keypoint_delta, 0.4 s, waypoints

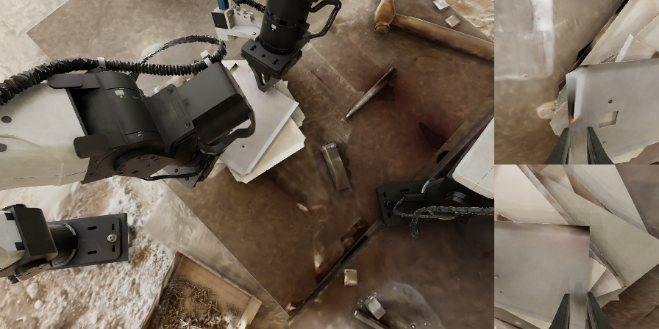R 28 461 247, -15 96 -23, 57 27 78, 17. L -63 462 126, 18 96 20, 56 -27 78, 17. Camera 516, -1 98 21, 100 1 0

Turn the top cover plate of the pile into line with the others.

R510491512503500502497498495 L490491485497500500501498508
